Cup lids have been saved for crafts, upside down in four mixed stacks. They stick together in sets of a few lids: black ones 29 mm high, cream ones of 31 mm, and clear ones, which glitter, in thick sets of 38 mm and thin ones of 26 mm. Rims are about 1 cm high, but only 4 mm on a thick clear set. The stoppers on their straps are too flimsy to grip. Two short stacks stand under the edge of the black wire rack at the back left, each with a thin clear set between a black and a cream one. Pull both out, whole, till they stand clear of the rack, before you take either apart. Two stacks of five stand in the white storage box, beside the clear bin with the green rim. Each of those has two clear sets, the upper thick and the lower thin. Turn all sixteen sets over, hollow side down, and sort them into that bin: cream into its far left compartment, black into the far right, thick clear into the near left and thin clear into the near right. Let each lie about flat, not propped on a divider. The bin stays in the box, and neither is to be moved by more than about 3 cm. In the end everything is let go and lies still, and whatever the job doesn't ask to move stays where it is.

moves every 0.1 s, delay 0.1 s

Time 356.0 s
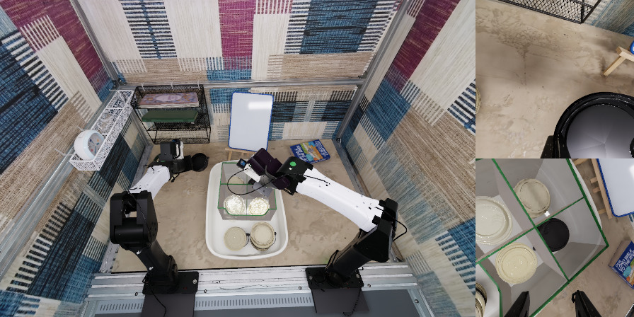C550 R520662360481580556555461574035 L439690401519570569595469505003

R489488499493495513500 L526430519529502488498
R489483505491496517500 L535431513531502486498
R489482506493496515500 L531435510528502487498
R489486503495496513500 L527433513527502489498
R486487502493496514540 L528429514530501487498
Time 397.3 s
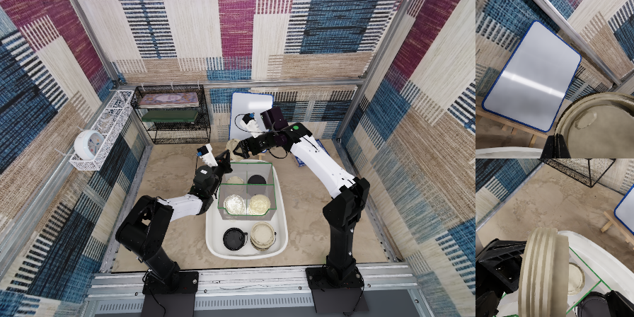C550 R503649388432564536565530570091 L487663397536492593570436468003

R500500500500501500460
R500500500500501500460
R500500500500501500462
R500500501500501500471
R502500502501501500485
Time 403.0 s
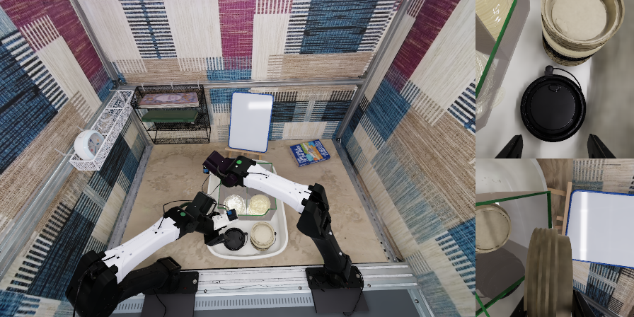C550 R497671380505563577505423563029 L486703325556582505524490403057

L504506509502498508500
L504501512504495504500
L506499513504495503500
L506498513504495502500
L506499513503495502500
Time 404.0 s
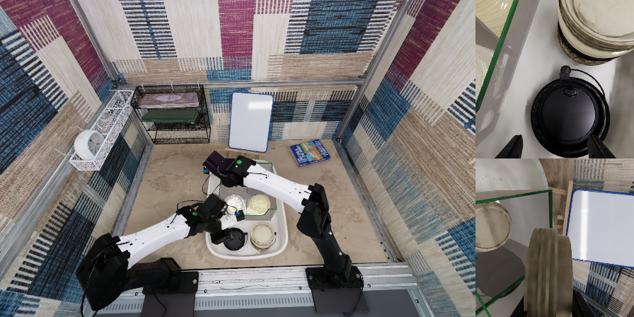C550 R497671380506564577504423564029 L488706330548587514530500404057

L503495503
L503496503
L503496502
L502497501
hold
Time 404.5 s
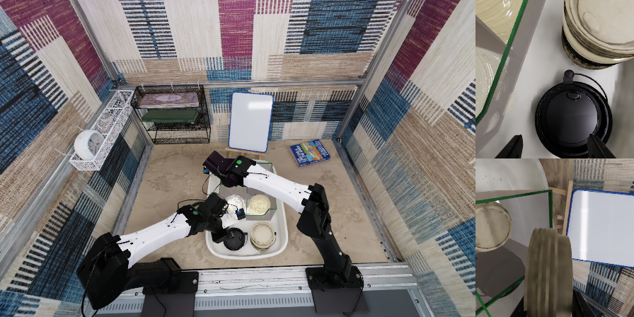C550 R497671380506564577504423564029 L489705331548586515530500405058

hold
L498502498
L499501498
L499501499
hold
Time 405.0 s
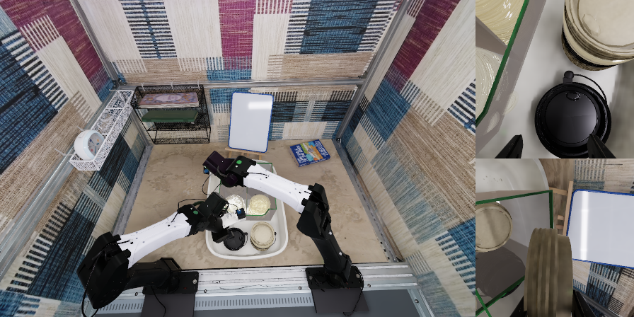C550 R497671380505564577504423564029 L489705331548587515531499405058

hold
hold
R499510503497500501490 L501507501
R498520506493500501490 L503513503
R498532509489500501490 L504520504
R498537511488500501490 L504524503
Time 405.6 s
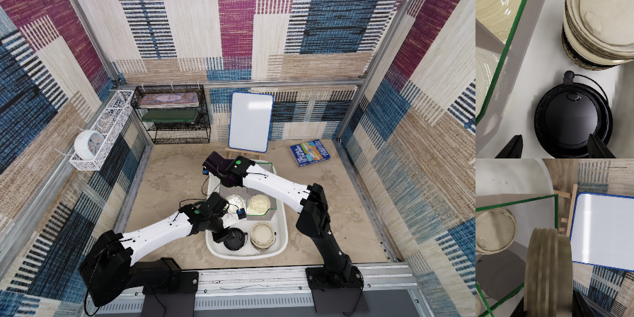C550 R495674380504566575504425566029 L489707332547587514531499405058

R502533510489501500490 L503521502
R503526508490501501490 L504517503
R501519506492500501490 L505513503503500498500
R501517505492500501490 L504513502
R502516505493500501490 L503512501
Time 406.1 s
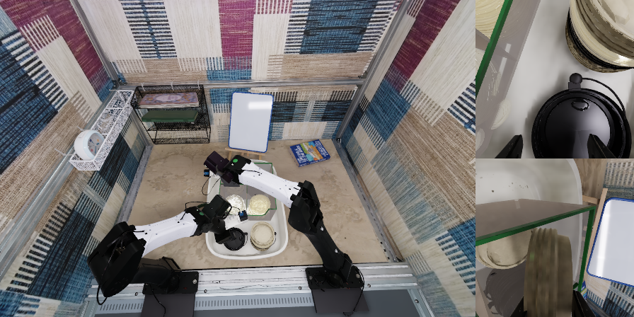C550 R495685383504576565504435576029 L491714332547587514530499405058

R503514505494500500490 L502510501
R504513504495501500490 L501510500
R503511504496501500490 L501510499
R503511504496501500490 L500511499
R504512504495500500490 L500510499
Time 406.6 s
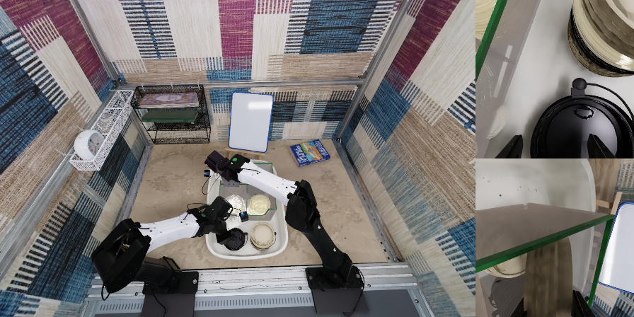C550 R494689384503579561504439579029 L492716333548587515530500405058

R505510504496501500490 L499509498
R505507503497501499490 L499507498
R504504503 L499506498
R504503502 L498506498
R504503502 L498506497
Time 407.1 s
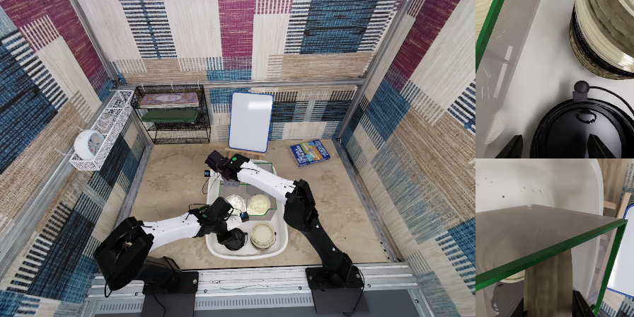C550 R494691384503581559505441580029 L492717334548586516531500405058

R505503501 L498506497
R504503502 L498505497
R504502501 L498504498
R503502501 L497504497
R501502500 L497504497
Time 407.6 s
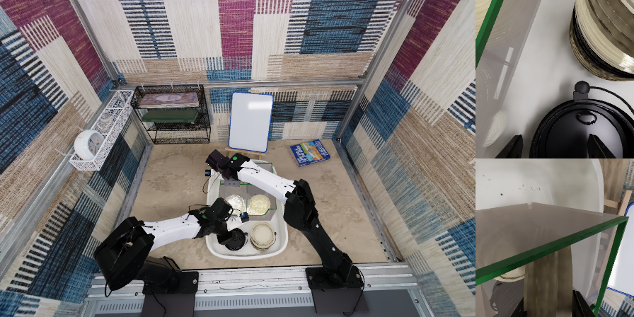C550 R495691385504581559505441581029 L493717334549586517531501405058

R501502499 L497503497
L497503497
L497503497
L497503497
L497503497
L497503497
L497503497
L497503497
L497503497
L497503497
L497502497
L497502497
L498502497
L498502498
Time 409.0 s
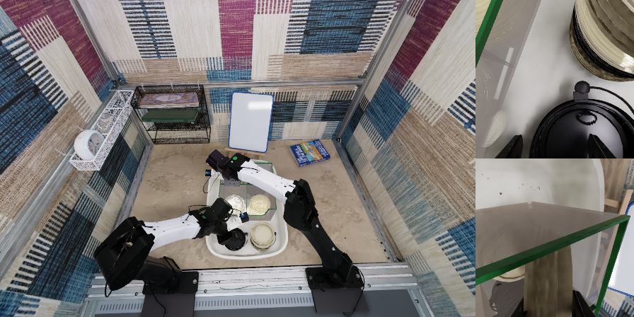C550 R495692385504581559505441581028 L493717334549586517531501405058

L498502498
L498502498
L498502498
L498502498
L498502498
L498502498
L498502498
L498502498
L498502498
R500499500500500500514 L498502498499500501460
R500499500500500500513 L498502498499500501460
R500499500500500500510 L496502498499500502460
R498496502 L497501498498500501481
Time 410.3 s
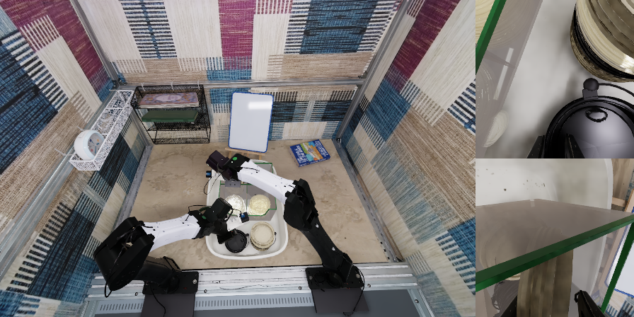C550 R496693384505582557504443582040 L493717334549585517531501405006

R497496502 L498501498498500501494
R497496502 L498501498
R498496502 L498501498
R497496502 L498501498
R497490498 L499498498
R497484493 L500495499
R497477489 L500489499
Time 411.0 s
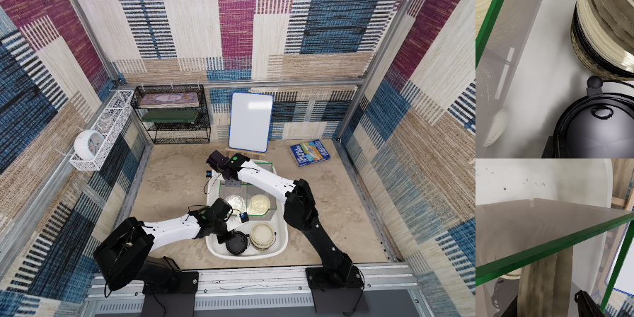C550 R496692384505582557504443582040 L492717334549586517531501405002

R497473485 L501484500
R497469486500502507500 L502476502
R500468489498505512500 L505468505502500498499
R504467493497506515500 L508454509504499495499
R504461495497507517500 L512441513506499492499
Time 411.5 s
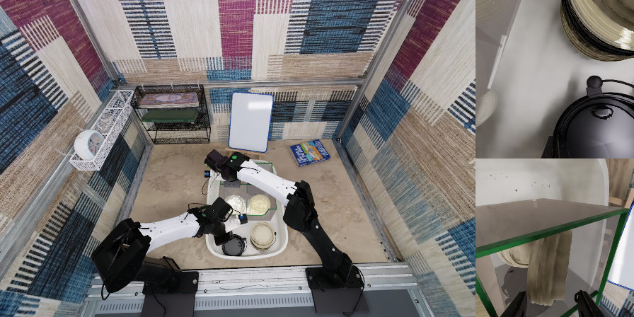C550 R495687379503584554507446584040 L489715330542590510531496405002

R504460498498506517500 L514439514507499491499
R505462499498506517500 L513438516508497489499
R505467498498506516500 L512439515507495487499
R505468497498506515500 L511436516507493485499
R504473497499505512500 L512444516507494486499
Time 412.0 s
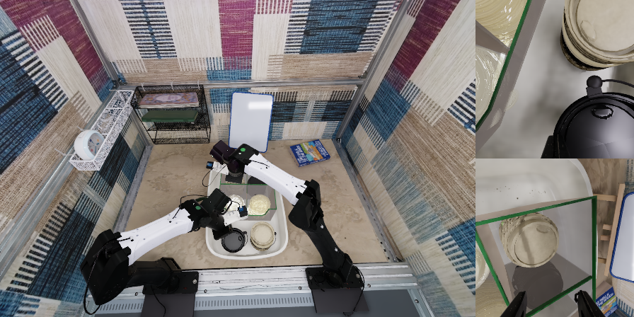C550 R496679379494586550519452585040 L489700331545589513533497406002

R505473497498505513500 L513442520508491482499
R507470498497505515500 L513441523508488479499
R507469499498505515500 L513442524509488479499
R510465498497506517500 L514438529511487475499
R510465497496506518500 L514438532512485473499
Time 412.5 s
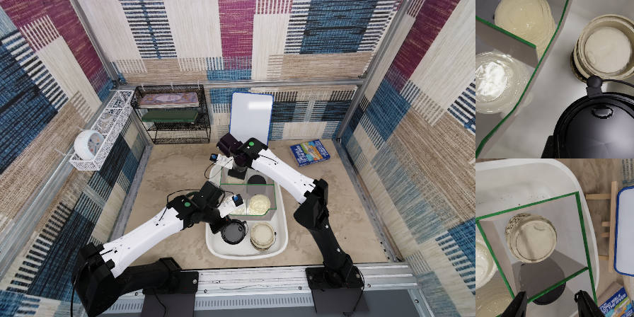C550 R498673379486587547530458586040 L488689334551583521544495410002

R510465496495507520500 L513439538513483470499
R511464497494507520500 L514439541515482468499
R511464496494507521500 L514444543515482467499
R510463496494507521500 L513447543515482468499
R510462496495507522500 L512446546516482467499
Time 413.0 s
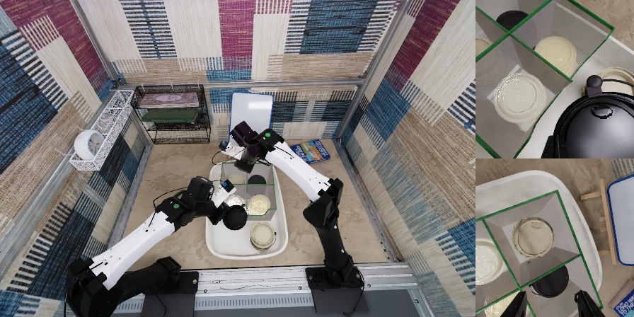C550 R504663380472587542546474585040 L487681344562568539563486424002

R509462496495506522500 L511443548518482467499
R509464496494506522500 L510441550519481466499
R507463498495506522500 L509439551520481467499
R506465499495506522540 L507440554521480467499
R506465499495506522540 L504442556521479468499
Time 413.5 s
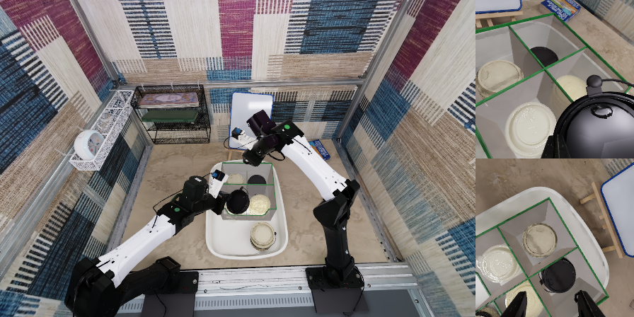C550 R509654380460583538556490582049 L488678355566551555574473438002

R505464500496506523534 L501443557521479468499
R501470499498504518514 L500442545520484474499
R500470500498504518508 L499439545521484473499
R499470501498504519500 L498438547522483472499
R501469503498505521500 L496443553522480471499
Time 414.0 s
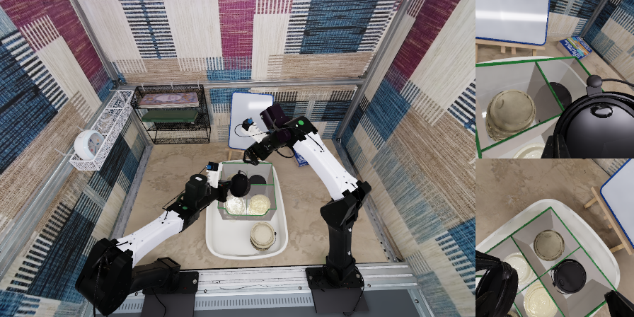C550 R512648380447578534563509577091 L489676371560532573578459454002

R499470506498506522500 L493445556521479470499
R494471506499506523500 L491440556522478469499
R491474505501504519500 L491436542522483474499
R492477503502502514500 L493430529523489479499
R494476503504501510500 L495428517522493483499
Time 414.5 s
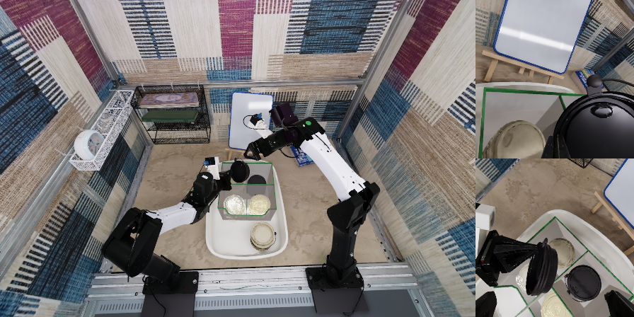C550 R513646382438571533567525570091 L488680384548522585579447469002

R496478502505500508500 L496434513521496486499
R493483504505501508500 L496440524519492483499
R489487507505501509500 L495444534519489481499
R488491507504501508500 L494450537518487480499
R485496508503500507500 L493459524515490484499
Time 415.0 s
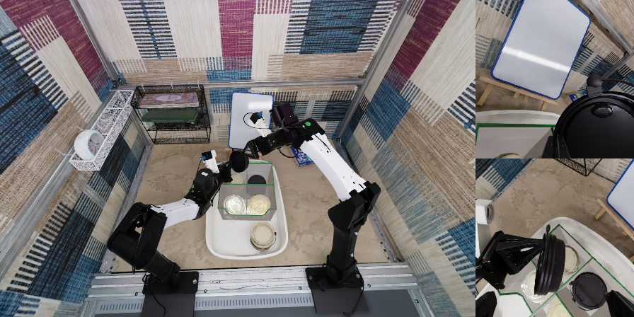C550 R511645383435568534566529569091 L488673392543509590575441470002

R484498508503500505500 L493459513514494488499
R484501508503500504500 L495456506514496490499
R484504507502499503500 L496458505514498492499
R484508507 L497461504513498493499
R486510508 L498463503512499493499
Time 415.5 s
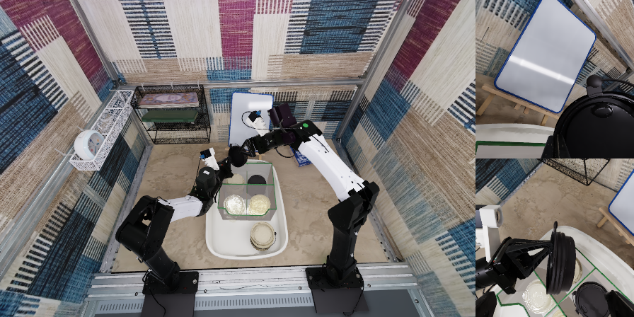C550 R508644385432564537566530569091 L487671396537504593573437474002

R486511508 L498467502511499494499
R486511507 L498474501509499495499
R486511507 L499482500506500497499
R487511507 L499488499504500498499
R489510506 L500494499
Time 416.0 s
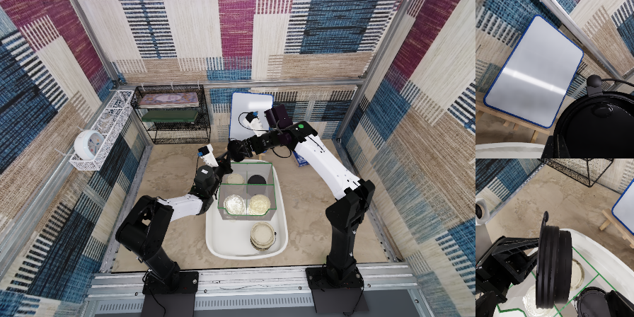C550 R505646386432563536565531570091 L487663397536494593570436468002

R491509506 L500497499
R493508505
R493507505
R494508505
R494507505
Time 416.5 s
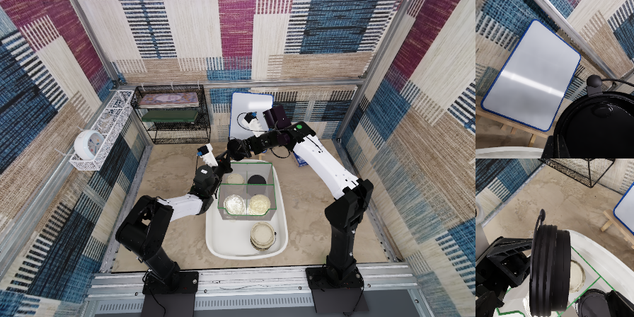C550 R504647387431563536565531570091 L487663397536493593570436468002

R495507504
R497504503
R499501502
L500502500
L500503500
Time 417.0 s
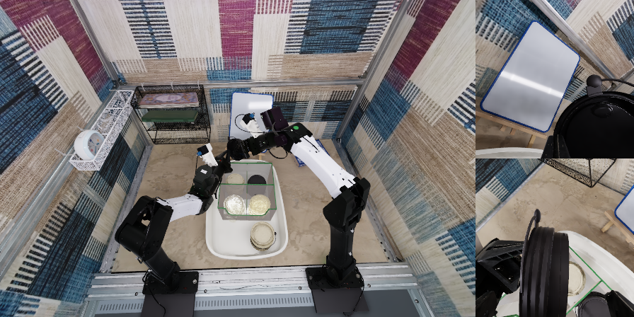C550 R503649388432563536565530570091 L487662397536492593570436467002

L500503500
L500503500
L500502500
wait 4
R500499499500500500460
R500500499500500500460
